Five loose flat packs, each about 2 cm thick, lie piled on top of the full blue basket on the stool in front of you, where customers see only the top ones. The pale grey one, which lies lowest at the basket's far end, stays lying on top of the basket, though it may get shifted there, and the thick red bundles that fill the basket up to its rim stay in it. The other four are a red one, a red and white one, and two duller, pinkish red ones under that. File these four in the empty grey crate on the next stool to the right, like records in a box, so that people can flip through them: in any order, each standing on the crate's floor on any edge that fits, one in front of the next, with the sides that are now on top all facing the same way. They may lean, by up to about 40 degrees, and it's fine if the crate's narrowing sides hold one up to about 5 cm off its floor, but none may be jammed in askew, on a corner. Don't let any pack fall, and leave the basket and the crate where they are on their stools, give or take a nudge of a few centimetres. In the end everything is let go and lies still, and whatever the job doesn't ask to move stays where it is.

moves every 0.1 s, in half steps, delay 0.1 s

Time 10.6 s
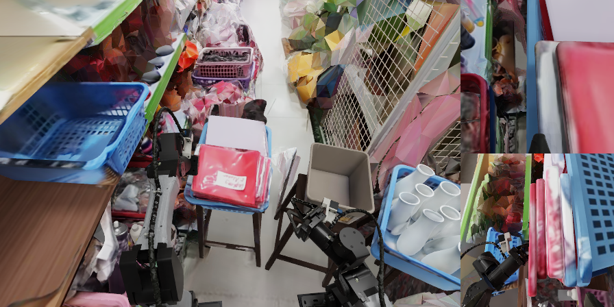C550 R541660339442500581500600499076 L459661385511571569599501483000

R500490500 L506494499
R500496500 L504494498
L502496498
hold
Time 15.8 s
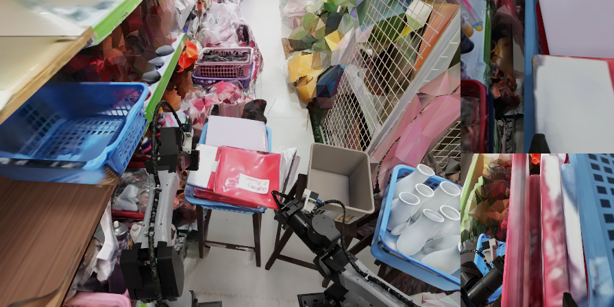C550 R529663350444502583501600498043 L461657387513571570599499483000

R495486507502502502477 L483532528506504503500
R496492504500502500493 L494544519
R494508503494500495493 L492536513500502502500
R492522501491498491493 L493520511
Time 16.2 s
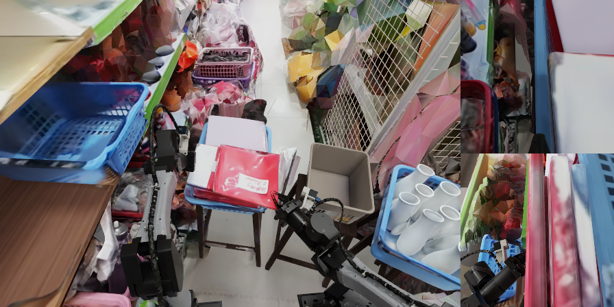C550 R528661351445500583500600500008 L457663389512571569599499483000

R503526490480494478493 L492500515
R514530481472490463493 L492500515
R542502467469486450493 L492500515
R565480455468484442493 L492500515
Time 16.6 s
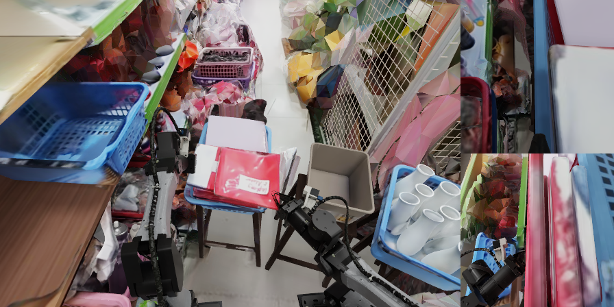C550 R530658350444506583507600498008 L457664389512571569599499483000

R586462447471486436493 L492500515
R595450440475488433493 L492500513
R600436439482488431493 L493504509
R597426443486486432493 L495504506
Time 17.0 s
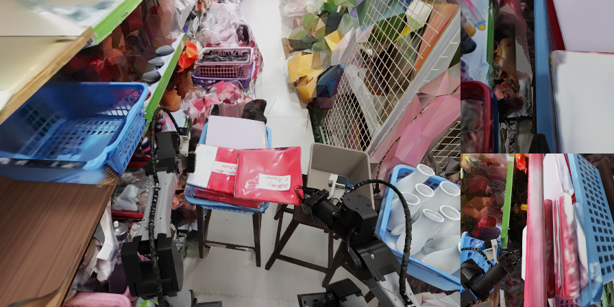C550 R546644345450525583534594492007 L456663390512570570599500483000

R605428464490488430493 L498502504
R610428484496490429494
R625450512498492429494
R635462533502494430494
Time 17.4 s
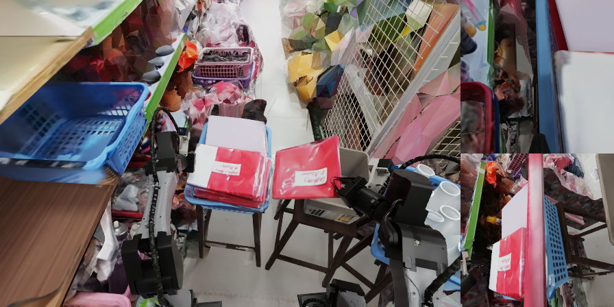C550 R569631344470546584564575482007 L456664391512570570598501483000

R637480552502494434494
R640490562501496436494
R641498570501498436494
R647496571503502434494
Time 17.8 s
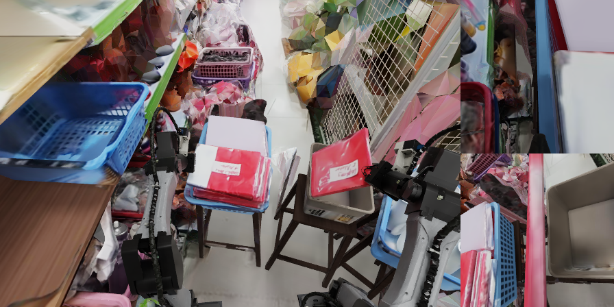C550 R590633351485558580580555475007 L456664391512570570598500482000

R641494572505502436494
R637494574507504438494
R604490562509502455494
R577488549510502469494
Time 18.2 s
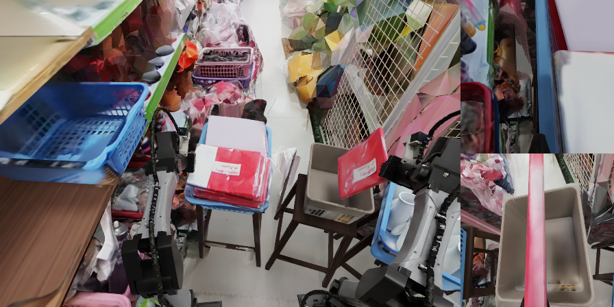C550 R613643361503568574591529470007 L456664391512570570598500482000

R546472535512502479494
R529462525516500484494
R520456522517500488494
R518454520517500488494
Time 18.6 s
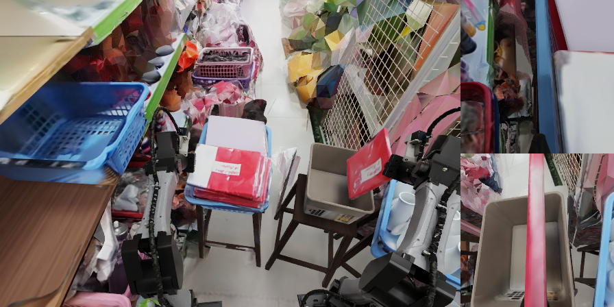C550 R618646364508569572592522469007 L456664391512570570598500483000

R516456520517500490494
R516458518515500490494
R514460518515500492494
R511468513513500493494
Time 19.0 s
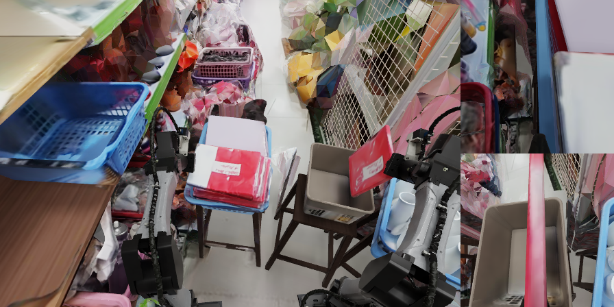C550 R619644365510566574593521470007 L456664391512570570598501483000

R505482509506500497494
R500496504
R496500502
R496504502
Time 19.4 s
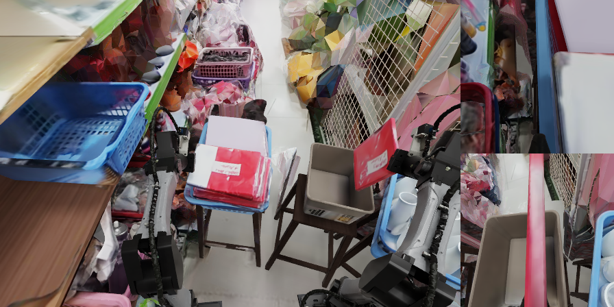C550 R621640366512563577594519470007 L456664391512570570598501483000

R496504500
R496504500
R494502499
R494502499
R496502500
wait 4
R504512504506500499494 L510500499500498500500
R511520511511498493494 L522500499500496498500
R515554514513498491494 L541500495
R515578510515498490494 L555500490500494500500
R518594504515500488494 L564500483
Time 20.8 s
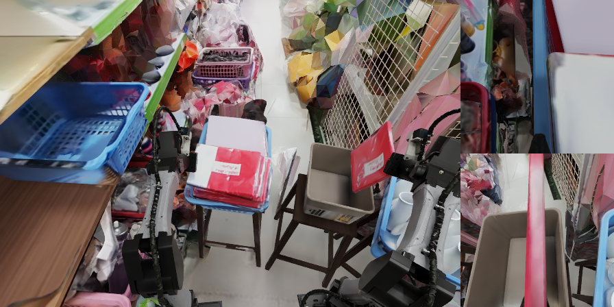C550 R621648368510562578594520471007 L459664391512570570599500483000

R520598502516500486494 L569500478
R520598502516500486494 L567498473
R518598500516500486494 L568498471
R514582498512500487494 L566500471
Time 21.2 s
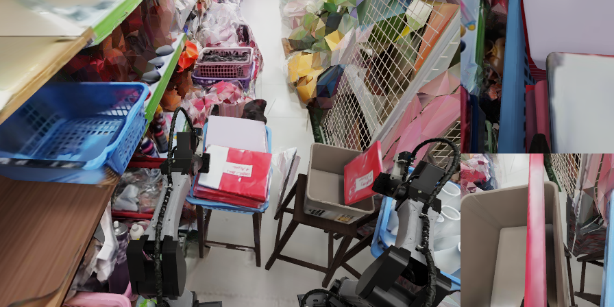C550 R622671366510563577593522470007 L470664389511571570599501483000

R510570497509498489494 L566500471
R510548501507498491494 L559500473500498498500
R508544499505498494494 L553500476
R504534496 L533500480500500498500
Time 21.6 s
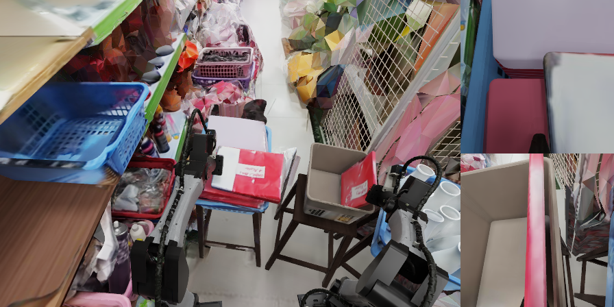C550 R622683365511562578593521470007 L480664387512571570598500483000

R501524494500498498494 L518500482
R500516496500498496516 L508500485
R500512496500498496516 L506500485
R501514494500500498513 L506500485
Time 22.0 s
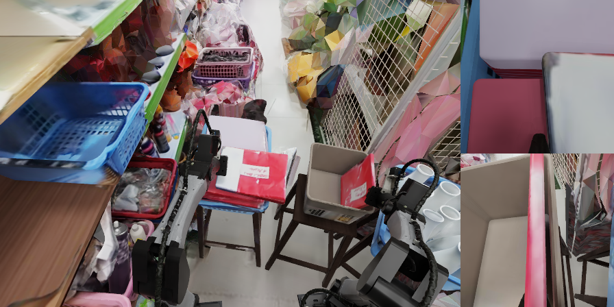C550 R623684366511561579593521471015 L483664386513571570598500482000

R497522488 L506500485
R496528485492500501500 L506500485
R496530483492500503500 L506498487
R492530483489500505500 L505498493
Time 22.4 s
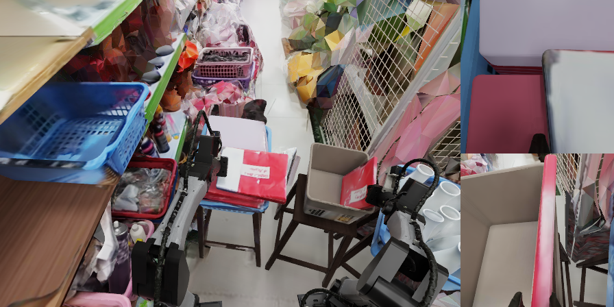C550 R623684366511559580594520472022 L483664385512571570598500483000

R488526485489498505500
R482512464489496507500
R477500441489494509500
R473476418490494513500
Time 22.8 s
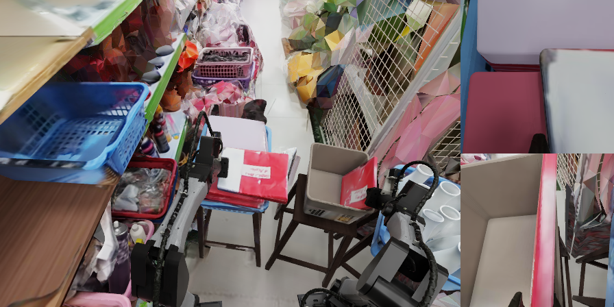C550 R623686363510562578594521472022 L484664384513571570598500483000

R470454410494494515500
R441446417500494532508
R416442428506496549508
R381444448513494564517
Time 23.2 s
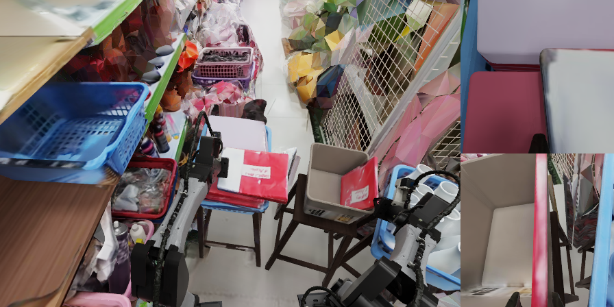C550 R620679350506562578592527471027 L484664384512571570598500483000

R362450460515496576513
R355456469517496584518
R355468469514498590512
R360474476514502592515
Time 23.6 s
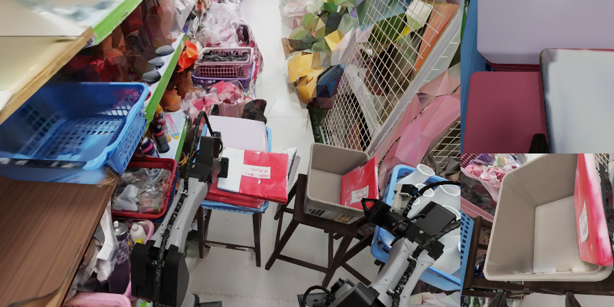C550 R604669344489552585581554477050 L484664384512571570598500483000

R363472486514504592510
R369466499516506590511
R384456511520510587506
R395448522526514586506
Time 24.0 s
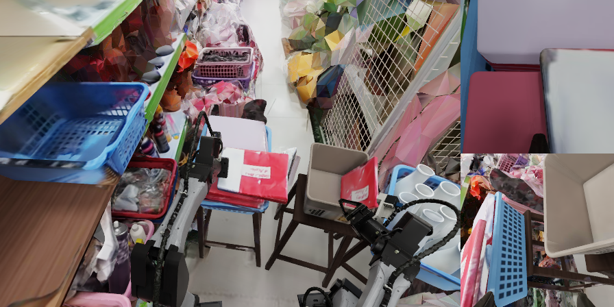C550 R582666341471536589554583484066 L484664384512571570598500483000

R404438527533518584500
R404442527531516582505
R407440526533516582500
R414468514517506560500
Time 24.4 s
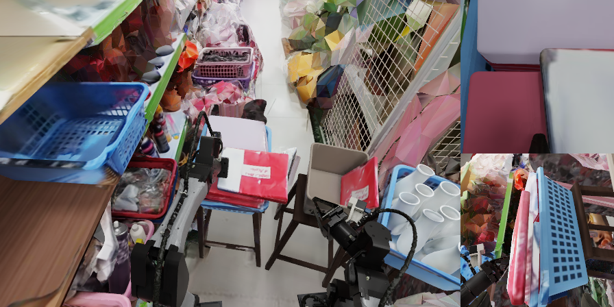C550 R561664341456515589525597496071 L484664384512571570598500483000

R425496506505498541500
R473490511505508525500
R500488514504512515500
R515482514505516509500
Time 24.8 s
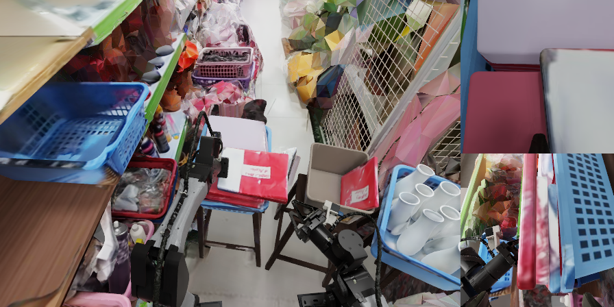C550 R543665340445503583503600499073 L484664384512571570598500483000

R515480510505512507500
R511486507504510504500
R509488507504508504500
R507490505502506502500
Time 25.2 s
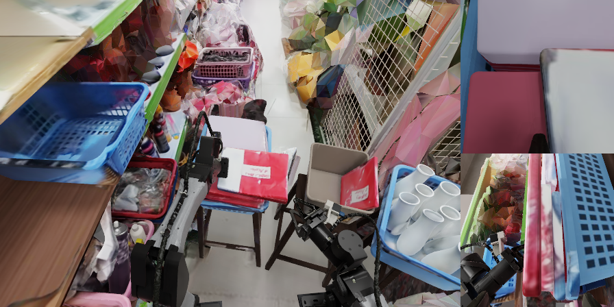C550 R544664342448500585500600500073 L484664384512571570598500483000

R504494502
hold
hold
hold
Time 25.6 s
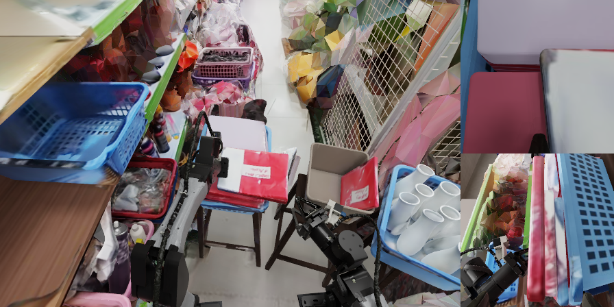C550 R546663342451499587499600501073 L484664384512571570598500483000

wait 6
R490478513508500503495 L484494500500506502500
R483460528517500506495 L470488501498510502500
R473462543517500506488 L443484506498510502500
R470460549517500506491 L420480509500508500500
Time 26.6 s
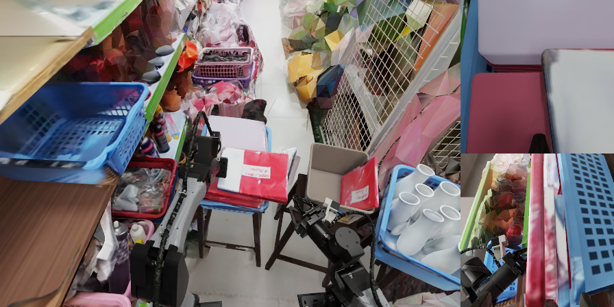C550 R544663344449499586499600500069 L483664385513571570598500481000

R468460551515500506487 L408476514504504500500
R468458551515500506491 L408478516504504500500
R473468545513500506490 L434496515506504501500
R477478540509500505494 L458512515506502501500
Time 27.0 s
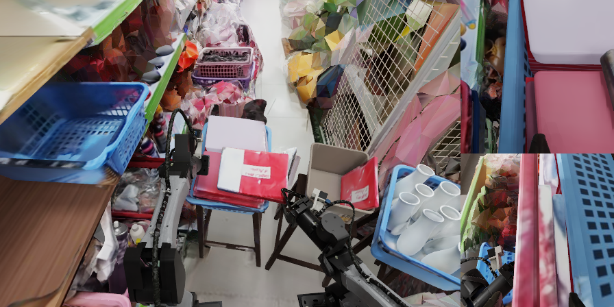C550 R536665354447502585500600498051 L466662387511570571599500484000

R489484523508502503460 L489536509
R497480510508502503460 L500550502498504500500
R502492500504502502471 L504536498496504500500
R504502498500502500489 L502512500
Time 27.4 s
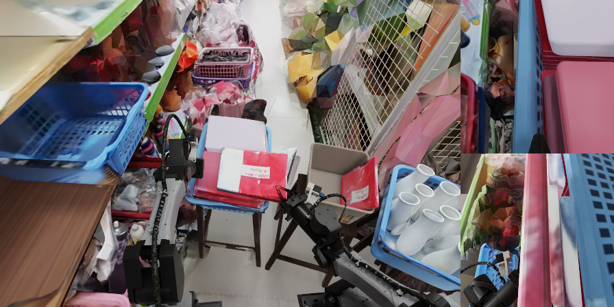C550 R534663358447500585500600499011 L463668387511571570599501484000

R502514498496500498490 L500500504
R500528496491498493490
R510532487482496482490
R518534480473492471490
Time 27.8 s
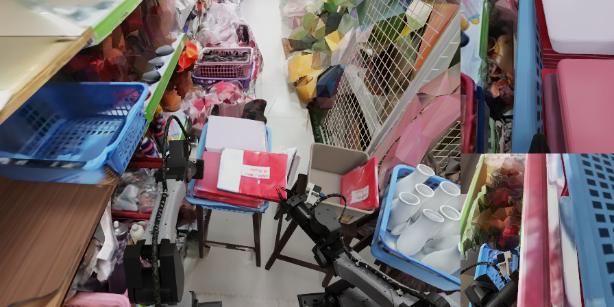C550 R534664358447500585500600499011 L463669387511570570599501484000

R540510466473488457490
R557494456472486448490
R578476449475490441490
R589464444477492439490
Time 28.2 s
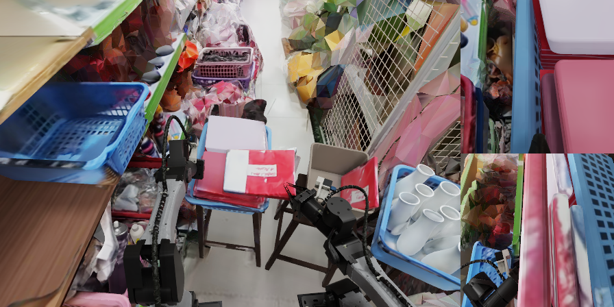C550 R539656356446510584512599496011 L463669387512570570599501483000

R593452442481494435490
R593442442485494434490
R594438452490494432490
R593432464494492431490
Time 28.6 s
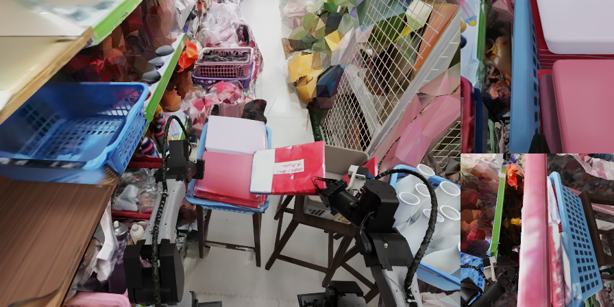C550 R559639349459531586544589489011 L463669387512570570598500482000

R602442487494494429490
R608448504496496427490
R620468526496498425490
R630484543497500423490
